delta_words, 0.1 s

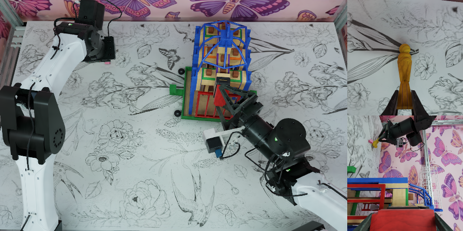R 112 642 326, -64 4 76, 0 -100 5, 76. L -221 785 551, -2 90 43, 100 -2 8, 18. Camera 866, 0 92 40, 100 0 0

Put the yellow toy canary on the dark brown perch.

R up 4 near 7 tipnear 13 tipleft 2 close 4 L close 18
